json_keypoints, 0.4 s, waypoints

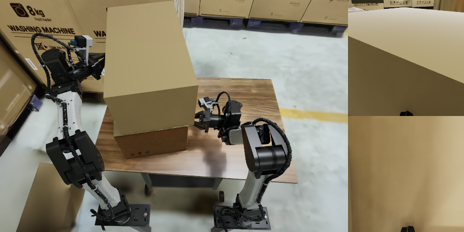R 344 -23 173, 9 100 -2, 6 -3 -100, 0. L 483 280 389, 75 -66 -5, -66 -75 2, 0. Camera -117 5 891, 55 3 -83, 3 -100 -2
{"right": {"points": [333.4, -142.8, 175.9, 343.1, -23.0, 183.0, 344.2, -23.5, 163.1]}, "left": {"points": [393.4, 360.1, 394.5, 476.2, 272.8, 389.2, 489.5, 287.7, 388.8]}}

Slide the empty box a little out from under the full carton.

{"right": {"points": [332.3, -136.9, 172.2, 338.5, -16.9, 179.1, 339.3, -17.4, 159.1]}, "left": {"points": [404.2, 329.9, 402.0, 466.5, 226.9, 397.9, 482.7, 238.6, 398.4]}}
